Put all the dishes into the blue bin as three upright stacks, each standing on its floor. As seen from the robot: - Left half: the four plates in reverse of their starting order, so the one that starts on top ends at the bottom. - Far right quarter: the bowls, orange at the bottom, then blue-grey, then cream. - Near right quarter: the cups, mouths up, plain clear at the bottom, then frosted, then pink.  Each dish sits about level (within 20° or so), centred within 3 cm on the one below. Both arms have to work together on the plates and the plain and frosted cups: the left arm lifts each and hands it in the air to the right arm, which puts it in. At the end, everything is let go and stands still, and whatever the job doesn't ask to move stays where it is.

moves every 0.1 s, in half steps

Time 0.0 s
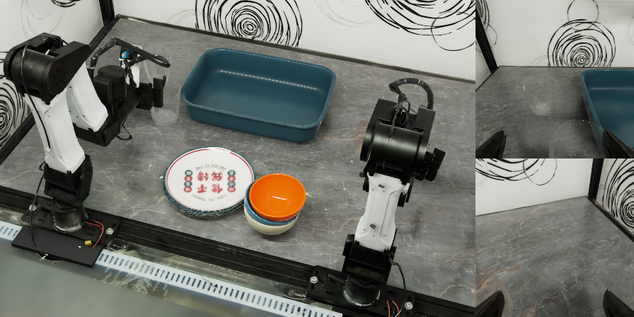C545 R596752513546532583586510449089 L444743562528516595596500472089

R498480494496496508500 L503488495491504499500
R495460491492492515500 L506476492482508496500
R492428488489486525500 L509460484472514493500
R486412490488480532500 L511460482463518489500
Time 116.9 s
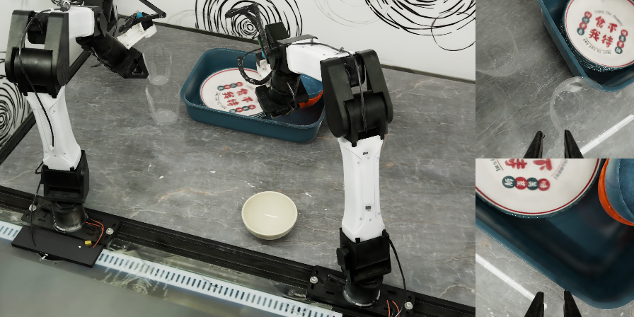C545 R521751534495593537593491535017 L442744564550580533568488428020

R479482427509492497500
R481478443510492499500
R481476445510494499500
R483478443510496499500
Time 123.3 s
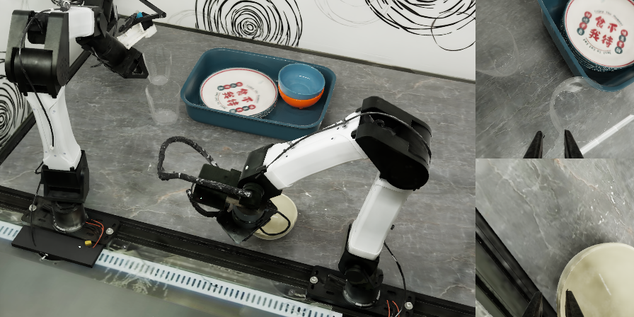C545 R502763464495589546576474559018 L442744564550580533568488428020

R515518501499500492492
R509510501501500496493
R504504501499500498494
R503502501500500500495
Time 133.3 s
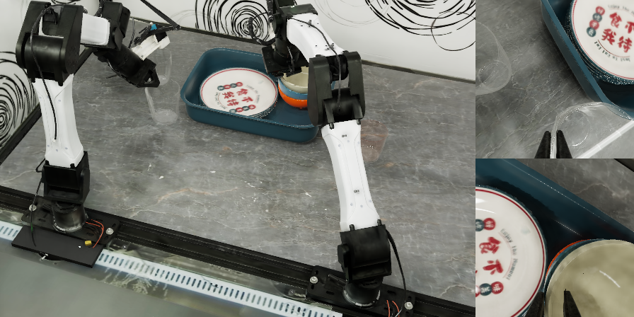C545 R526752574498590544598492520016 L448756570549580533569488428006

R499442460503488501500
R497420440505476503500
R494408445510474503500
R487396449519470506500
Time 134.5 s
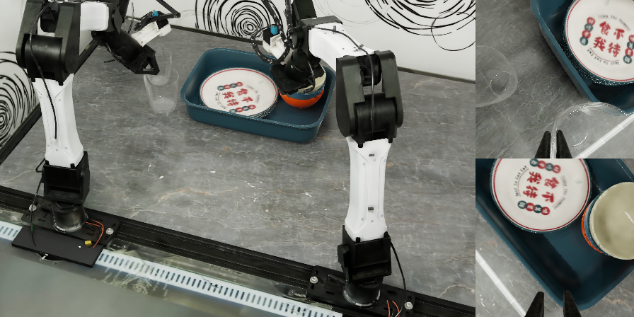C545 R525738540479588543583493556016 L449745573550581531563491423006

R471448444513468506500 L504426482498530494500
R471452440513468506500 L512436466494532496500
R472454429513464506500 L517438456489536498500
R472456410510462505500 L522424459490540495500
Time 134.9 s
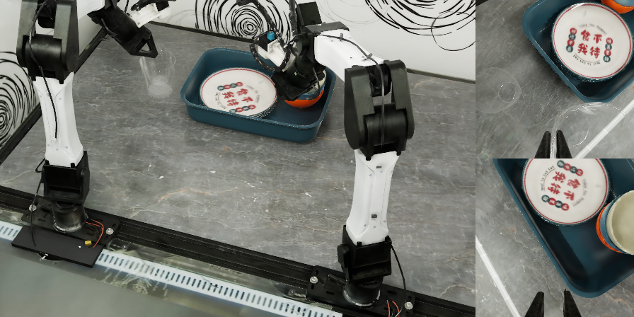C545 R523734531471586542574492566016 L449734573553581524552492415006

R469446407513458506500 L538420451494540494500
R470446407511458507500 L551430432492540494500
R473456401508458506500 L562442420490540495500
R474464397506456504505 L571458417489544493500
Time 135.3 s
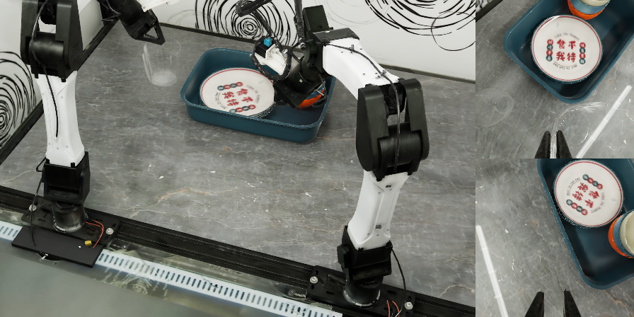C545 R521727519462583542562489578017 L456723568556581515536493407006

R470466394506454504505 L570470419491544492500
R472468400504458505500 L562484426490540495500
R459472423501466504500 L564488428490538495500
R449480443499472504500 L569488428494538494500
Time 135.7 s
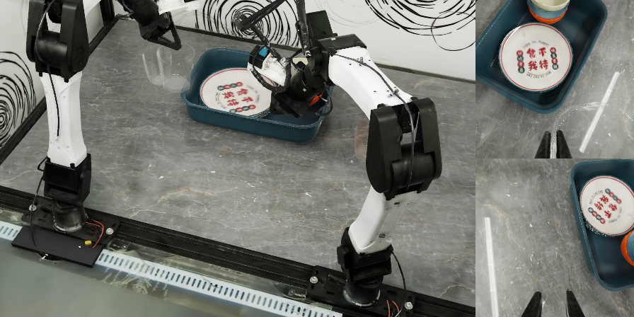C545 R516723508454581538548486587021 L466721559557582502517490402006

R440486459499476503500 L574486424493538492500
R456486470499484503500 L555486439495528491500
R463486485499490503500 L556486441495528491500
R470486498 L560488440496530493500
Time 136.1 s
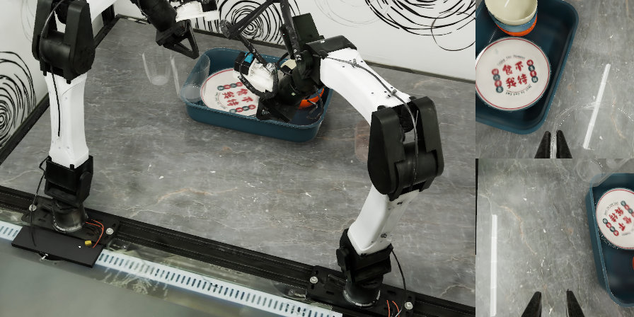C545 R510723504451581533540487591021 L475721551557582493501490400006

R466486505 L568488433494536494500
R473484507 L555490443494528494500
R483482506 L552494442494530494500
R491480503 L553498438492534494500
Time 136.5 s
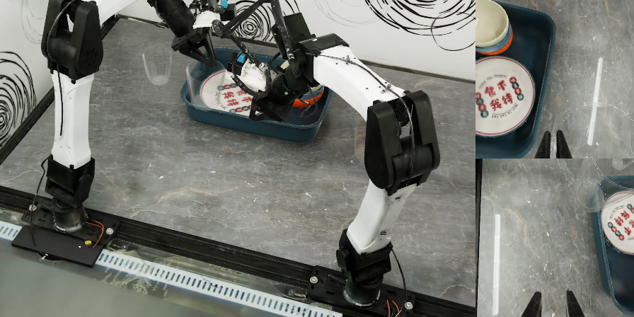C545 R507723504451582531539488591021 L485721544555582484486490401006

R492480503 L550498443494532494500
R492478503 L555512437492534494500
R491478503 L552524436492532494500
R492482503 L557534438492532494500
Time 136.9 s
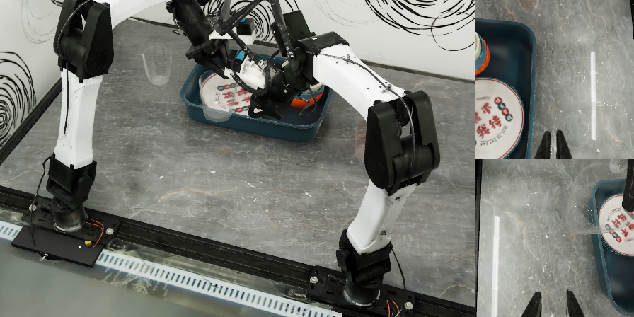C545 R506721505451581532539487591021 L494725536550583475470489405006

R496490499 L543526452493524492500
L547518457493516492500
L548508461493510492500
L551506464492506494500
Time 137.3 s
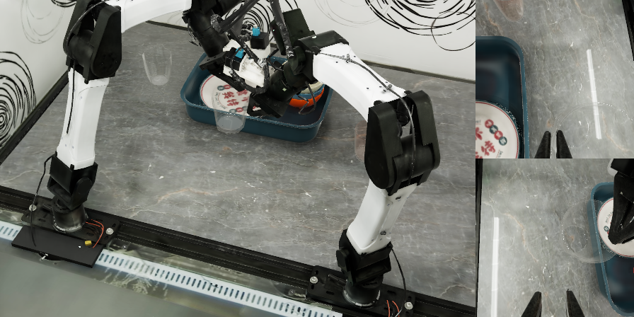C545 R506721505450580533540487591021 L501729531549582471461490408006

L549506464490504495500
L541500471492502494500
L532490481494500494500
L526484485494498494500
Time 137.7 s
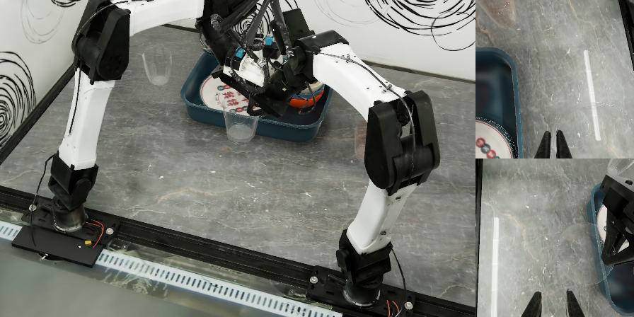C545 R506721505450580533540487591021 L507731528548582469459489409006

L525484485494498494500
L523488482494498496500
L521490482494500496500
L523490482494500496500
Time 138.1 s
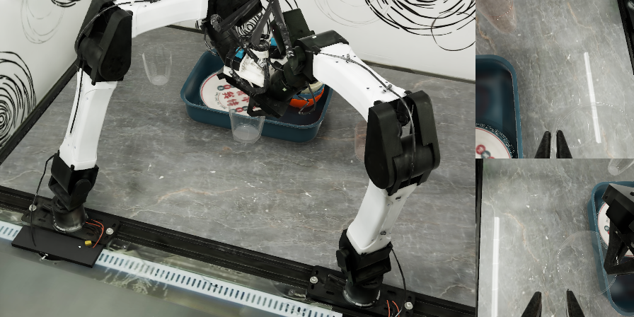C545 R506721505450581533540488591021 L510731527548582469460489409006

L522490484494500496500
L515488489494498496500
L509488490494498496500
L506488492495498497500
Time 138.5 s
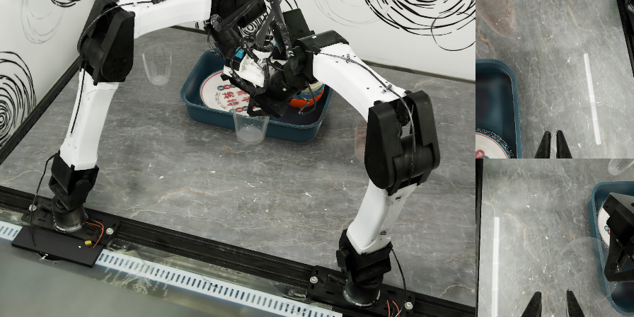C545 R506721505450581533540488591021 L511731526549582468460489409006

L506488492
L506488492
L503490490
L501492491
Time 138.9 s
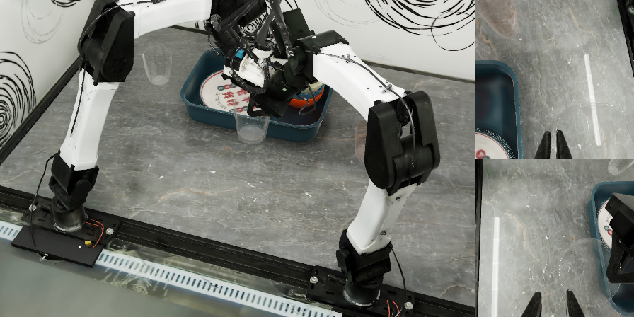C545 R506721505450581533540488591021 L512730526549581469460489409006

L501494491
L501494491
L499494492
L500496494
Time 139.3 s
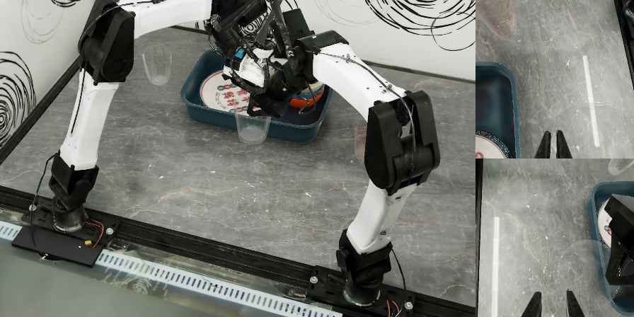C545 R506721505450581533540488591021 L512730525549581467460488409006

L499496496
hold
hold
hold
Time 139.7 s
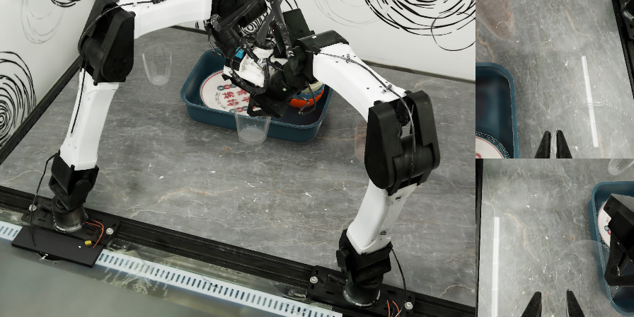C545 R506721505450581533540488591021 L512730525549580467460487409006

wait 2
R494516508
R490528514501500502500
R487538519
R487548519
R487550517
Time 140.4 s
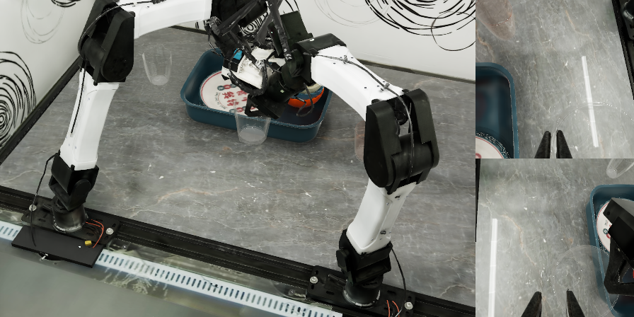C545 R504723507450580534539486591021 L512730525549580467460487409006

R486544515
R489538512496502501500
R491538511
R491540510494502500500
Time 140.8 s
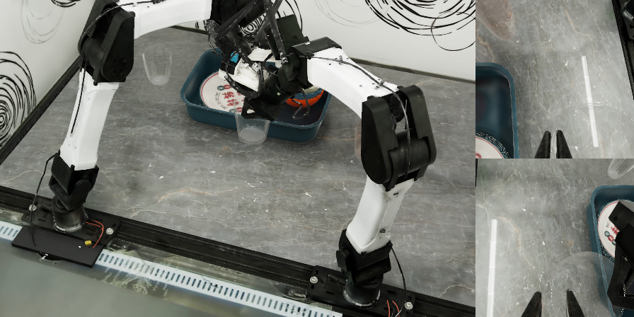C545 R503725508449579534539486591021 L512730525549580467460487409006

R489542510494502500500
R490540508494502500500
R495534504
R499530503
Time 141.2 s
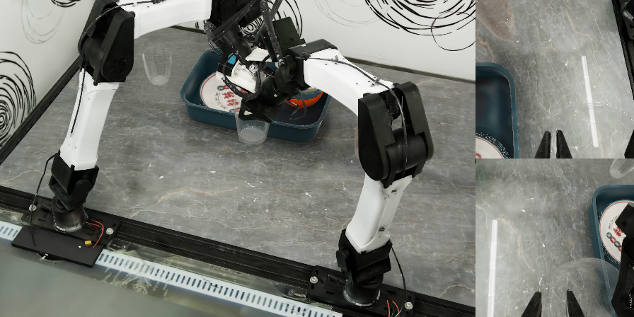C545 R502727509449579533539487591021 L512730525549580467460487409006

R499528503
R500528500
R500528500495502497495
R500524500495502497495
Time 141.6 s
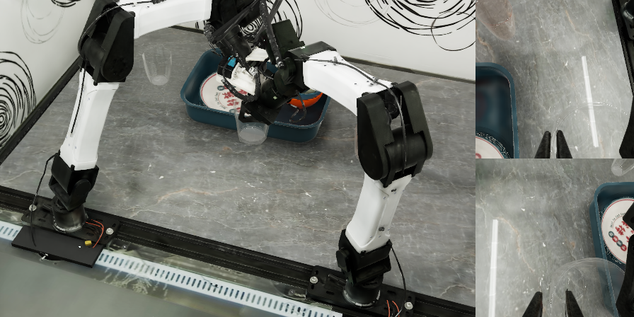C545 R502729509449580532539488591018 L512730525549580467460487409006

R500514500497502499492
R501506502500502500493
R500500500500500500494
R502500499500500500495
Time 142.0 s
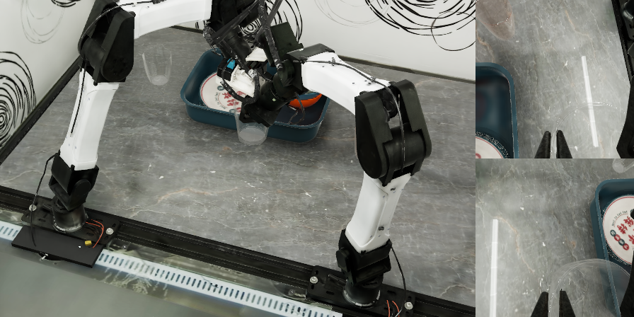C545 R501731510450580533540488591009 L512730525549580467460487409006

R501500497500500500495
R501500497500500500495
R503498501500500500495
R503498501500502500495
R503498501502502499495
R503498501500500500506
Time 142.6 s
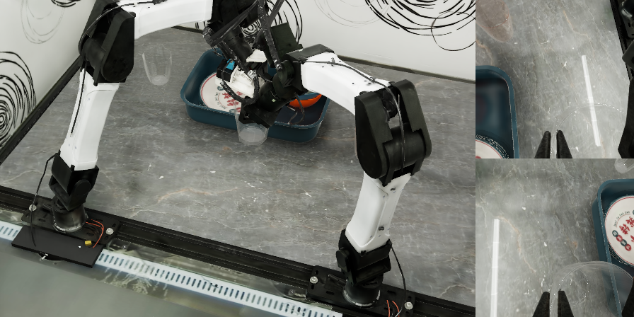C545 R501731509449580532539489591007 L512730524549580466458488410006

R503498501
hold
hold
L499500503500498500514
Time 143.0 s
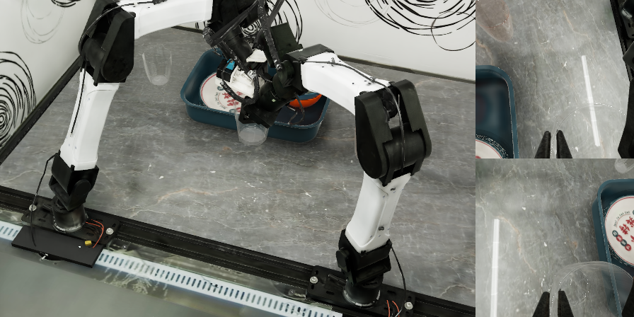C545 R501731509449580532539489591007 L512730524549580466459487410008

L499498503500498500512
L499500503501502497507
L499504503504504499500
L500508500504506499500
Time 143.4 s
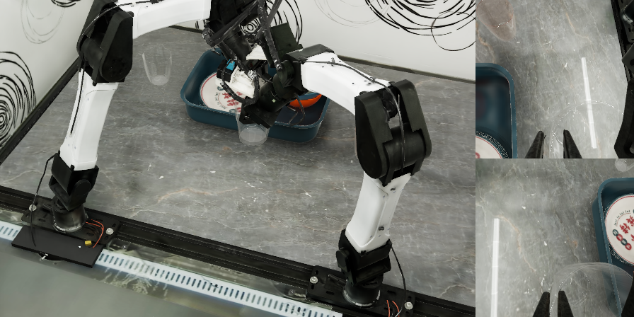C545 R501731509450580532540489591007 L512729524550580467462486409018

L500508500502506499500
R498496501 L488484508502506499500
R498496501 L476460517
R498496501 L463436523
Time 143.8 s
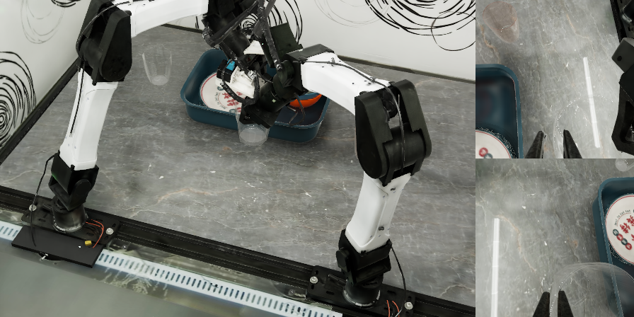C545 R501731509450580532540489591007 L511724527552580469461490409018

R498496501 L455430522
R498496501 L455450509494504506500
R498496501 L444488517491500510500
R498496501 L436524528491494511500
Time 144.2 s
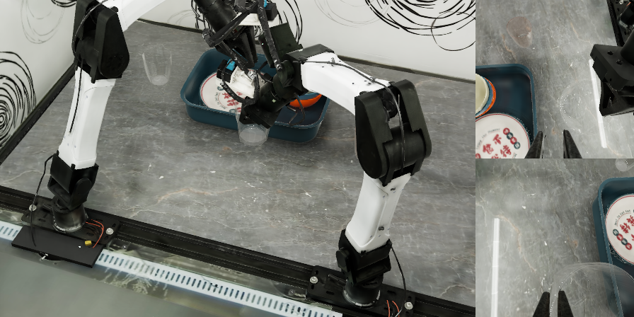C545 R501731509450580532540489591007 L504712532555579472462494408018

R498496501 L431538540492490513500
R504496513502506499500 L433542544497486510500
R512496523502510499500 L436536543502486506500
R518496534502516499500 L438538546505486503500
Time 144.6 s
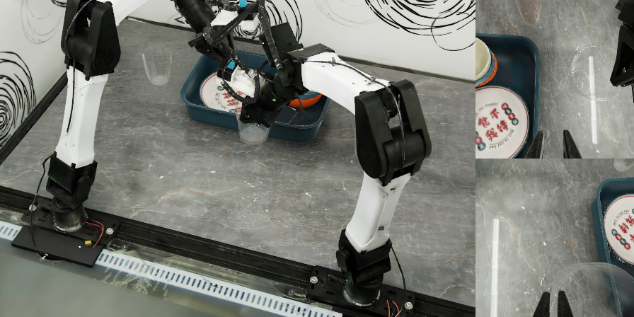C545 R502731510450580532541489591007 L493718540554580475471489405018

R518498534502516499500 L455528541509490501500
R524500545502522499500 L457532546511488501500
R528498558502528499500 L453538550511488502500
R535496573504532499500 L443544557510484503500
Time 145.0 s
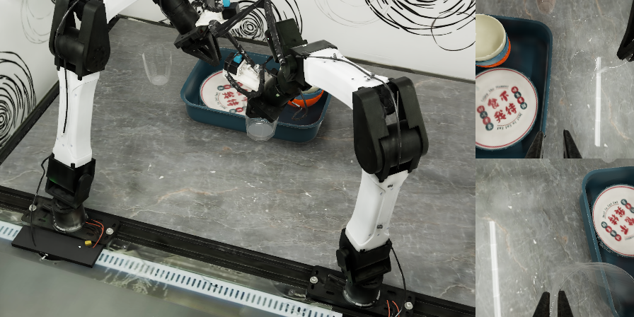C545 R506731515453581536549490587007 L485722547557580482479492403018

R528494564504528499500 L452536552510486503500
R530494564504528499500 L452538550510486505500
R531494566504530501500 L452538550510488505500
R538494574506536500500 L443542555510486505500
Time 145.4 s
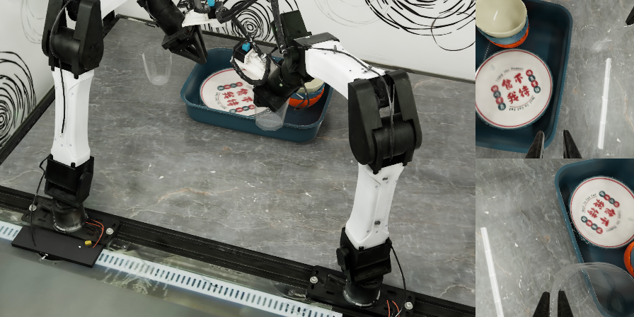C545 R510731523459581541559490580007 L478726555559580489488496401018

R532496563506530498500 L449536549510486505500
R533496565506530498500 L449540549508486506500
R532492569506532500500 L449540549510486505500
R539492578506536500500 L443544555510484505500
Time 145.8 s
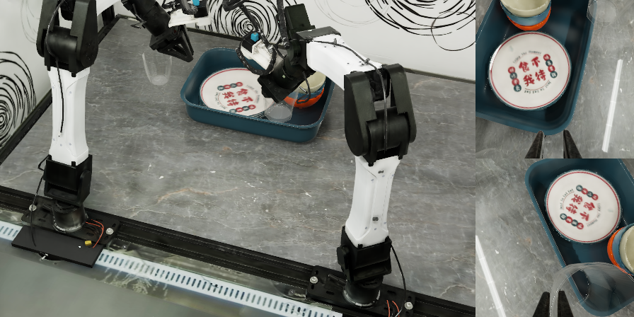C545 R515731532465582546569489571007 L469730563560580497497499400018

R534494564506530500500 L448540547508486506500
R530500557506530498500 L451540548508486506500
R528504552506530498500 L450544553508486506500
R528508558506532498500 L441554558506484506500
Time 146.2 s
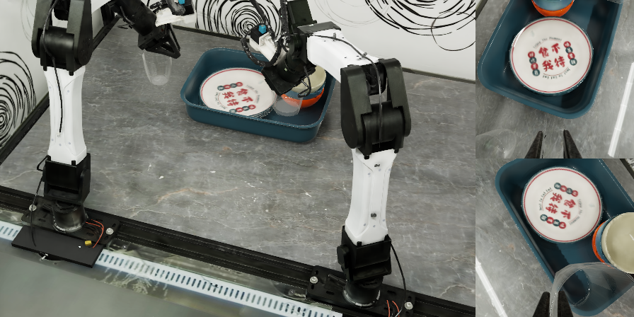C545 R519732538472582550578489562007 L461733571560580507506504400018

R526506550506526500500 L449554549504486507500
R522516541508520499500 L452560546500488506500
R515522533508512499500 L457566542498488507500
R512528528508510499500 L457566542498488507500
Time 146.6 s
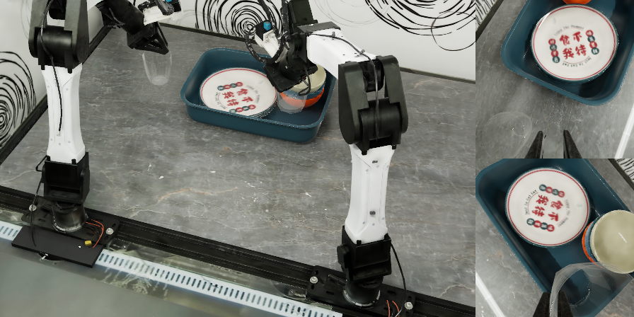C545 R521733543475581553582488556007 L454736578560579515514508401018

R511540521504508499500 L458562539498488507500
R511544515501508497500 L467556532498490507500
R511534513501506497500 L475552521496494506500
R510530511504506499500 L480550517496494506500
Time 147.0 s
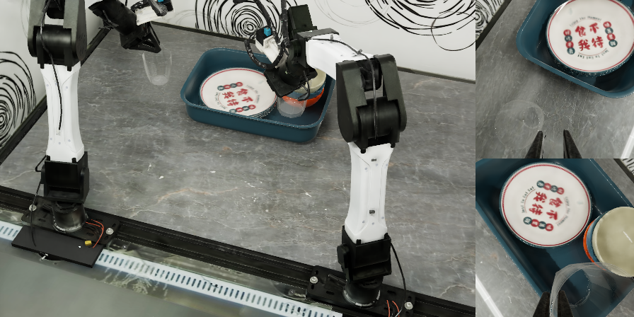C545 R521738544475581553582488556007 L450738583559578520519511402018

R508526512504506499500 L481550513494494506500
R510528509504506499500 L481552513494494506500
R508526510504506499500 L479552513492494507500
R508528510501506497500 L479554513492494507500
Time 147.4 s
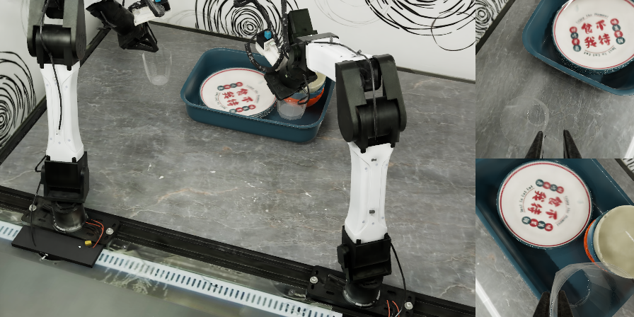C545 R521740544475581554582488556007 L448739584559578522520512403018

R508528510501506497500 L479552513492494507500
R510526509501506497500 L483548512494494506500
R509522508501506497500 L486544509494496506500
R508520506501506497500 L489542506492498507500
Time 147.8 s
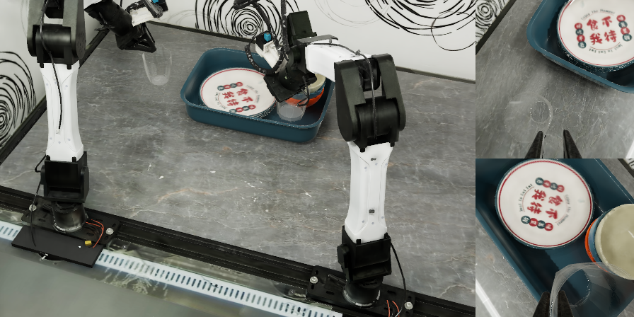C545 R521741544475581554582488556007 L446740586558578523522512403018

R508518506501506497500 L492544501491498505500
R508518506501506497500 L492542501491498505500
R508518506501506497500 L492540501491498505500
R508516506 L492540501492498507500
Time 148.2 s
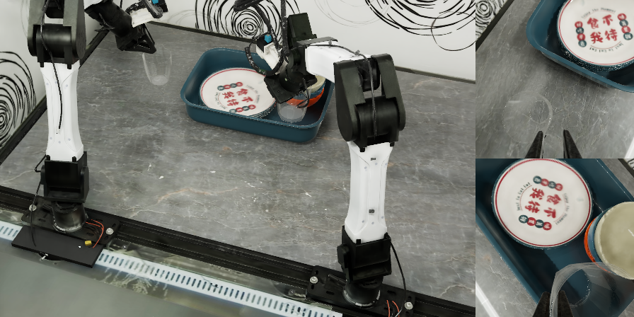C545 R522743544477581554583487555007 L446742586558578522522511403018

R506510504 L492536501492498507500
R503502503 L496524499495498504500
L497510499
hold
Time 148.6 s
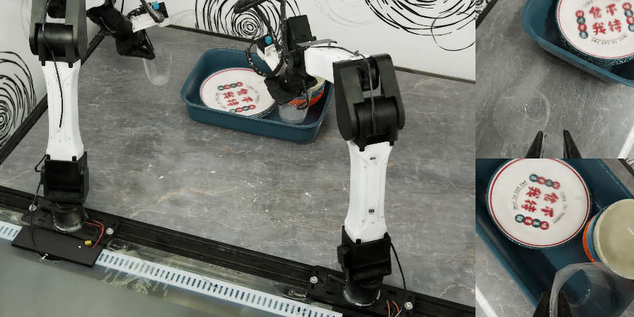C545 R522744545478581555583487553007 L445745586556580520522509403018

hold
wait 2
R499520498 L510522509
R500538500 L522544520
R499548498 L529556524
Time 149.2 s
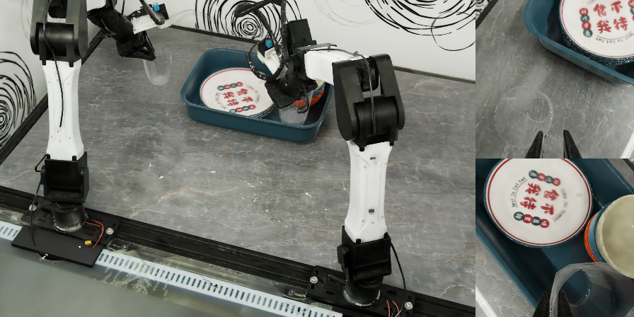C545 R523747544478581554583487553007 L446749588556580521523509403018

R499546503 L530556521
R497534505 L533542516
R497524510 L533528516
R497512510 L523516513
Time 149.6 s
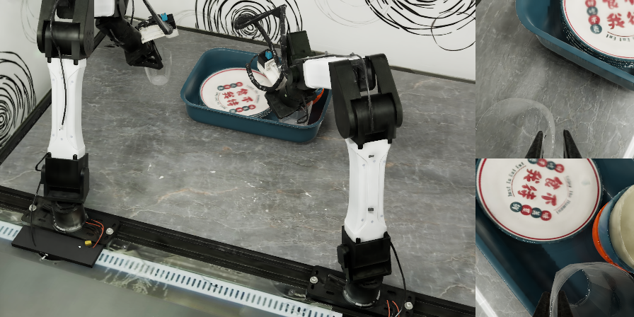C545 R523753544478581554583487553007 L449756590556580520523509403018

R496504508 L515510508
R497502505 L510506503
L507504502
R498502501500498500514 L506504500498500501495
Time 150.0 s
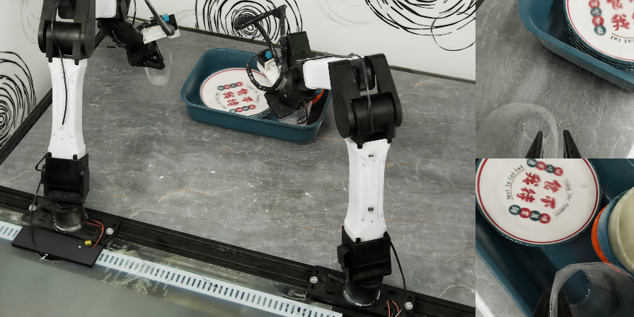C545 R523753545478580555584486553009 L450757591556580521523510403017

R497504499500498500508 L508504499498500501495
R499504498 L508504499498500501493
R501506496 L506500500500500500494
R500508494 L503498501500500500495
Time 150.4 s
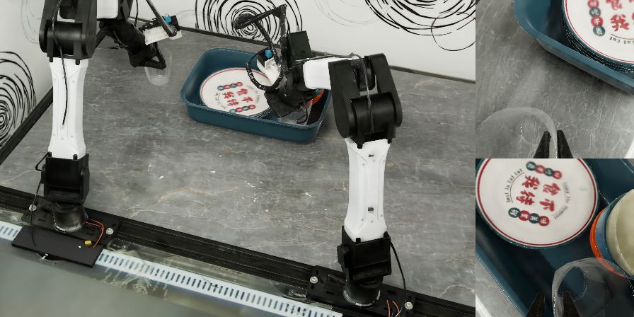C545 R522753546478580556584486553015 L451757591556581521523509403007

R500506494 L501498502500500500495
R499506496 L501498502502500499495
R499504496 L499498503502500499495
R499504496 L499498503502500499495
R499502496 L500498500500500500506
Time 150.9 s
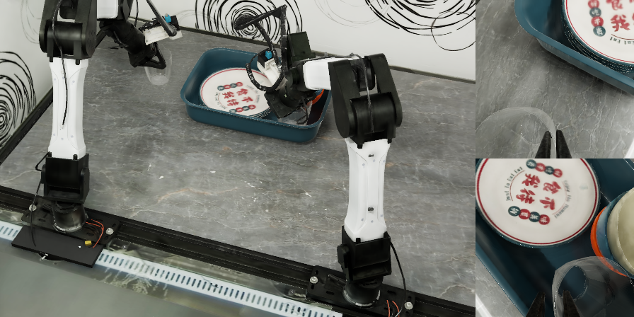C545 R523753545478580556584486553015 L451757591556581521523509403006

R501486491
R505470484
R507448477497492503500
R509424476496486506500
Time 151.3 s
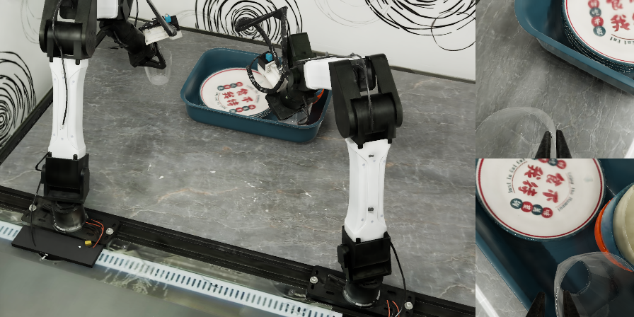C545 R524754543477582552583488555015 L451757591556581521523509403006

R505398465495474510500
R499382458494462515500
R494384439493454517500 L500478500502502499500
R491394425489450518500 L500460500
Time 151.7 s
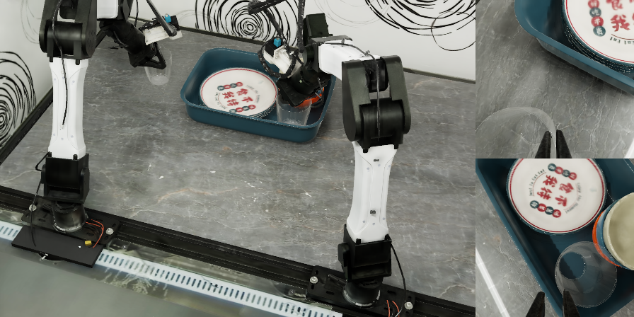C545 R526741539465583544574495567015 L451757591556581520523509403006

R489412419487452517504 L500430500500508500500
R486420422486456515500 L502404499502510499500
R485424425488458515500 L503390495502514499500
R486438439493470511500 L502426482497512499500
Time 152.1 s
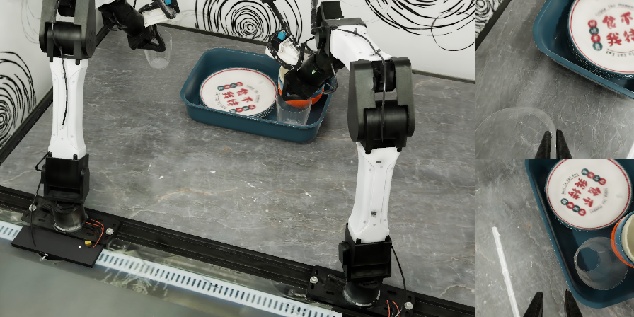C545 R525733531453583530560505580018 L451745594556580521521512403006

R487440443493470511500 L511438456496516499500
R487440443491470511500 L521442436493518498500
R488430445492468513500 L528426427497520497500
R473440456492472513500 L540418419503520495500
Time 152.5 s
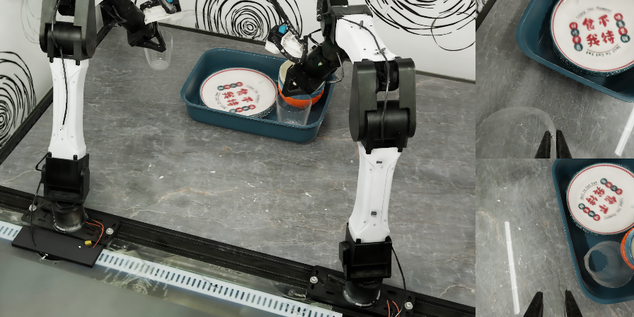C545 R524726526447581523549508587018 L453741587555582514515506401006

R457458462489478510500 L546420411508520493500
R446472472488482508500 L547436402506520494500
R456482475487486506500 L534460425503516495500
R461484484492492507500 L534472432503514495500
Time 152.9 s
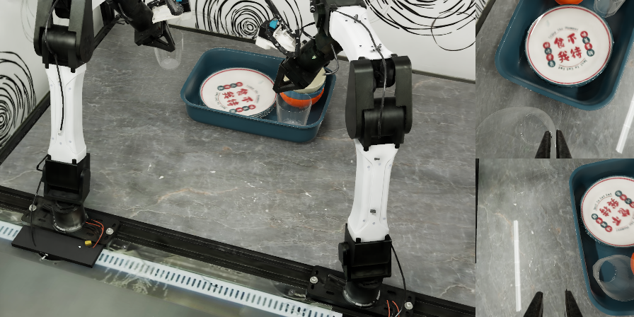C545 R519723524443581516542511590018 L460734575557582511506509401006

R467486490494496506500 L534480425501512496500
R465486495495498504500 L539480411501514496500
R469484496496498506500 L533470436506510494500
R478484497496500506500 L533466442508508493500
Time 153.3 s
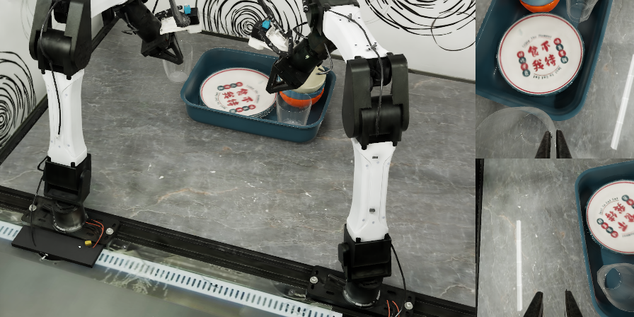C545 R516723524443581514540512591018 L465734564557582505499507400006

R488484496 L534472438506508494500
R490484495 L537478422504510494500
R490484495 L531478441504508494500
R490484495 L531478441505506496500
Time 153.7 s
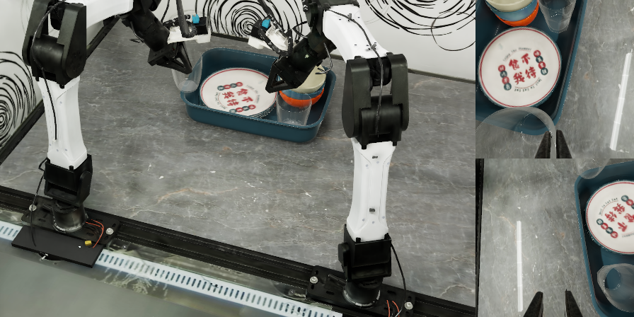C545 R515722524442580515540513591018 L471733553558581502494507400006

R489486493 L531480441505506496500
R493492492 L534484425505508496500
R495498491 L527480442505506496500
R498500494 L526480445505504496500
